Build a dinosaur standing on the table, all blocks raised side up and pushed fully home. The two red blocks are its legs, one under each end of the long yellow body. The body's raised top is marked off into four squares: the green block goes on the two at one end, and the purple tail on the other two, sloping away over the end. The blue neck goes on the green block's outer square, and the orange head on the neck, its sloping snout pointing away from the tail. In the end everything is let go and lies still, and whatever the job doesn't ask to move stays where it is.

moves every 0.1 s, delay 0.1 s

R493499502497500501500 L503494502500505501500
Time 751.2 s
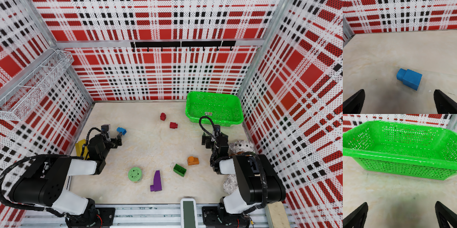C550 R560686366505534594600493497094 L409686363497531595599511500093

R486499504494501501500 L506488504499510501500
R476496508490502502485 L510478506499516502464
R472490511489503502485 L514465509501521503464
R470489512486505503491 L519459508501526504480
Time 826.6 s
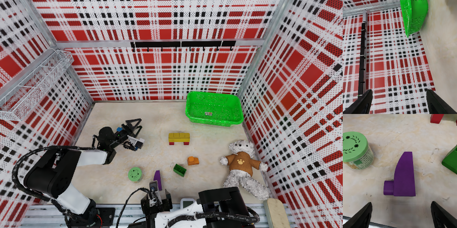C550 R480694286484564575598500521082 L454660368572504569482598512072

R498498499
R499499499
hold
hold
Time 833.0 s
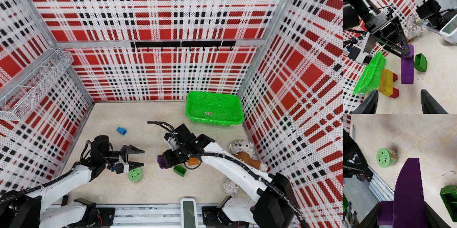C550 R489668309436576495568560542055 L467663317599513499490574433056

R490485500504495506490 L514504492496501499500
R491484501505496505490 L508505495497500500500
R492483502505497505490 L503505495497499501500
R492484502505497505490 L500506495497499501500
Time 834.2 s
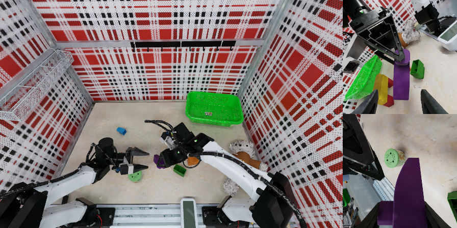C550 R486665309432573493563563546055 L472664315599512497489571430056

hold
hold
hold
hold
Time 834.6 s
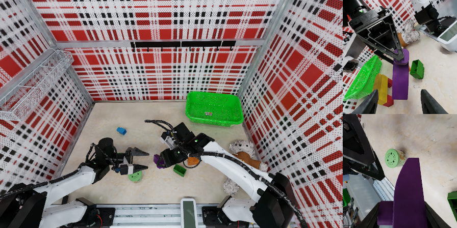C550 R486665308432573493562563547055 L472664314599512496489570430056

hold
L508501500501501500500
L515503500
L518504501502502500500
L514503505
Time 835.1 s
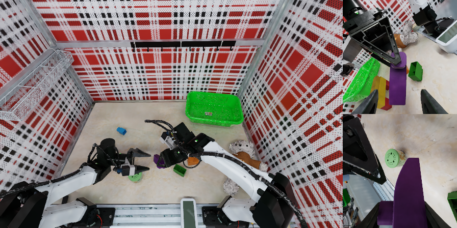C550 R486665308432573493562563547055 L475665313599513494487570430056

L512499507504499499500
L512496507504498498500
L512495507504499498500
L510495507503498498500
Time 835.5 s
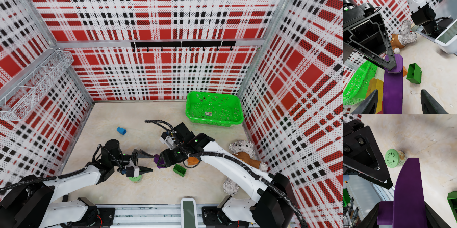C550 R486665308432573493562563547055 L478667312599513493486570430056

L510495508503498499500
L511495507503499498500
L511496507503499499500
L508494508503499498500
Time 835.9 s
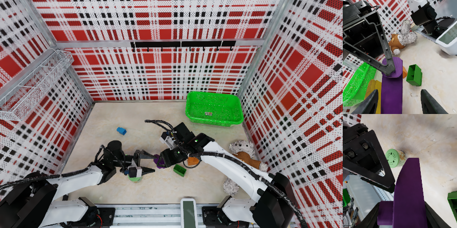C550 R486665308432573493562563547055 L481668312599514493486569429056

L506492509504499498500
L504492509504499498500
L504492508503499498500
L504492508503499498500
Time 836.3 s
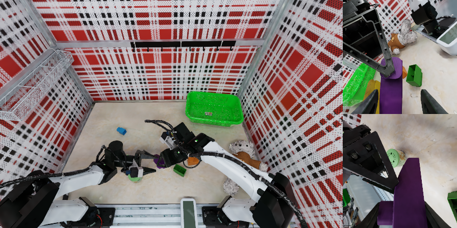C550 R486665308432573493562563547055 L481668312599514494486569429056

L504492507503499498500
L503493506503500498500
L502496504
L501498501
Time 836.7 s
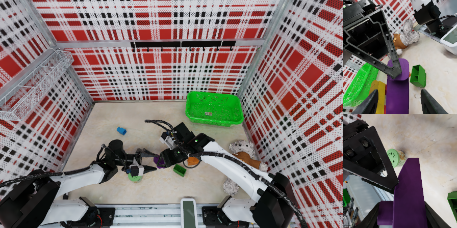C550 R486665308432573493562563547055 L482666314599513495487571431056

hold
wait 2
L503500499
L506501499500500501500
L506501499
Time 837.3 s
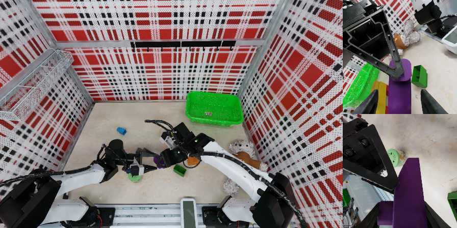C550 R486665308432573493562563547055 L483666314599512494487572431056

L507502501
L507504501
L507504501
L507503502
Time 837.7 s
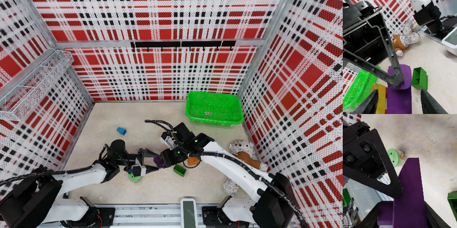C550 R486665308432573493562563546055 L485666313599513494486572432056

L508501503
L506501503
L503501502500498500483
L501501502500498500483
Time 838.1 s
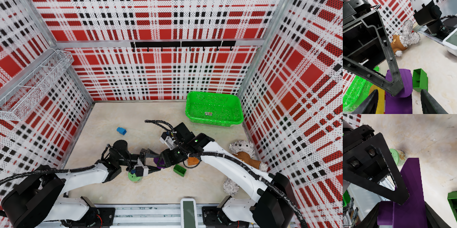C550 R486665308432573493562563546055 L487666313599513494486572431053

L501501502500499500491
L500502501
L500502500
L500502500
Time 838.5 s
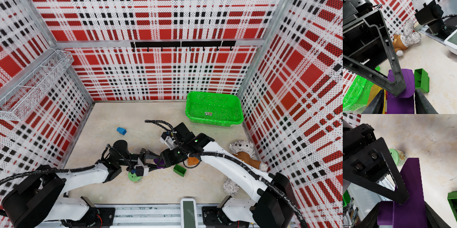C550 R486665308432573493562563546055 L487666314599513494487572432040

L500502500500499500460
L500502500500500500460
L500501500500500500470
L500500500500500500470
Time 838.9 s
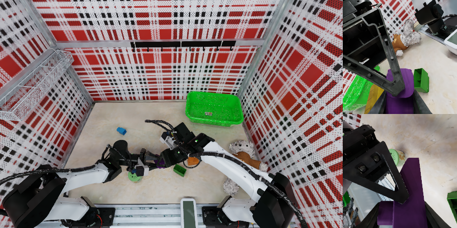C550 R486665309432573493563563546055 L487667314599513495487572431030

L500500500500500500470
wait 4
R500500500500500500518
R500500500500500500518
R500500500500500500517
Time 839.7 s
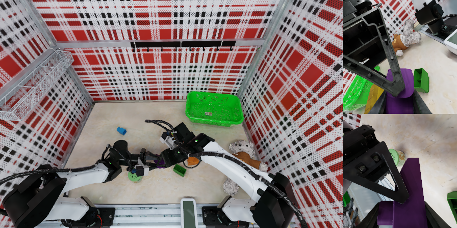C550 R486665309432573493563563546063 L487666314599513495487572431030

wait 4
R504495500
R508491501
R515482501
R521473502
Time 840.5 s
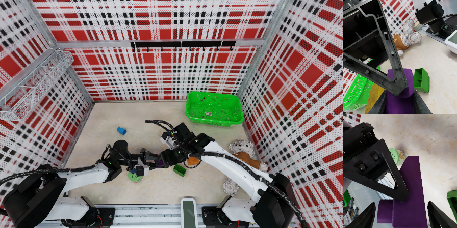C550 R486665308432573493563563546072 L487666314599513495487572432030

R527462502 L502499506497498503490
R532458500 L505498514494497506490
R530461497503497498500 L508495525490494509490
R527467494504497496500 L511493533488493512490
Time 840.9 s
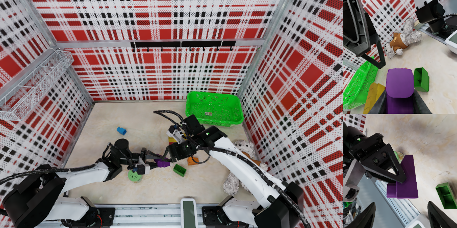C550 R495654312431572497563562546072 L488666316599515496486569429030

R528472492509497493500 L511498538483491516490
R533474493513499491500 L511503541479490519490
R539482496516500489500 L509506541477488521490
R542490498518501488500 L507508541476488522490
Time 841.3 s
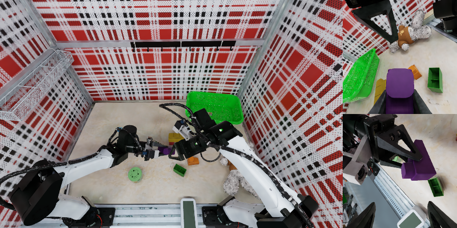C550 R502644311433574502564556552072 L494660328597525500484559421030

R538503500516501488500 L504509540476488522490
R532512501514500489500 L503510538476488521490
R523519502509500490500 L500510535477488520490
R516519504507500491500 L499510532477488520490
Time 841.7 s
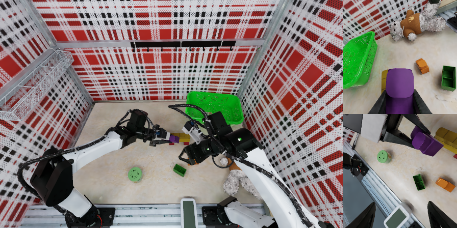C550 R512642310437577515568544559072 L498659340592540503483544412030

R509512506506500494500 L499509529479489519490
R506506507505500496500 L498508528480490518490
R504502507504500497500 L496510524481491517490
R503502506503501497500 L495511522482491516490
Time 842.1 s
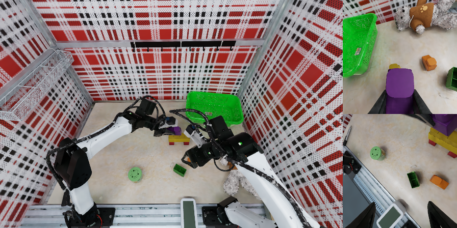C550 R515646309441579518569538561072 L502658352583555503487525404030

R503502506502501497500 L493518517482491515490
R503502505502501497500 L493524513482491515490
R503502504 L491531506485493512490
R502501503 L490535502488494510490
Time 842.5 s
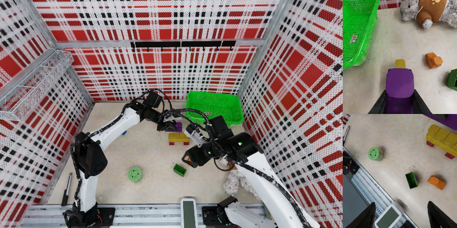C550 R515647310443580519570536562072 L503662358576565501492511401030

R501501502 L489530498492496507490
L491524499495497504490
L493518500496498502490
L495510502
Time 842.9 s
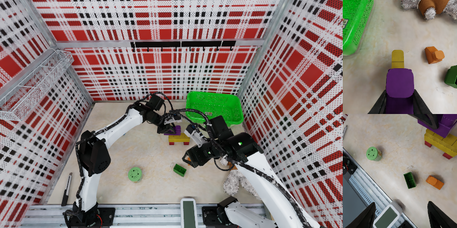C550 R516647311444580520571534562072 L502669357572570498495502400030

L496504503
L496503503
L495504502
L496503502
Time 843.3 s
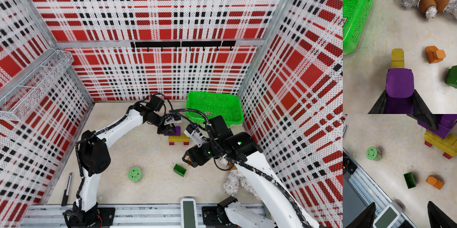C550 R516647311444580520571534562072 L502670357572570498495502400030

L497503501
L498501500
hold
L500501498
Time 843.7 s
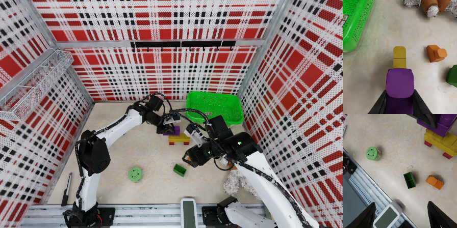C550 R516647311444580520571534562072 L500671358571570498496502400030

L500501498
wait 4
L500502500
L498505501501499498490
L498505501
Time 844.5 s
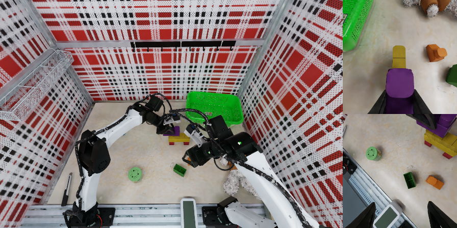C550 R516647311444580520571534562072 L500672358571570498496501400030

L499503502
L501495504503499498490
L501495501
L500494501
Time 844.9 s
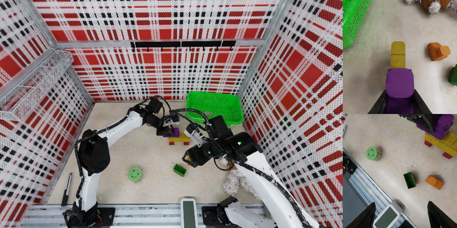C550 R516647311444580520571534562072 L500676358572570498497500400030

L500493501
L501491502503500499490
L501491502503500499490
L501491502503500499490
L501491502503500499490
L501491502503500499490
L501491502503500499490
L500492502
L500492501
L500493501
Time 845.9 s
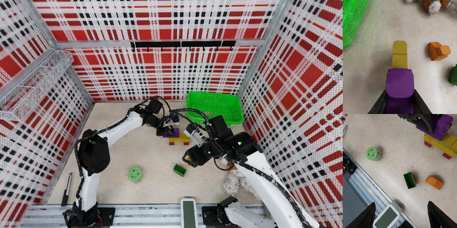C550 R516647311444580520571534562072 L500676358572570498497500400030

L500495501
hold
hold
hold
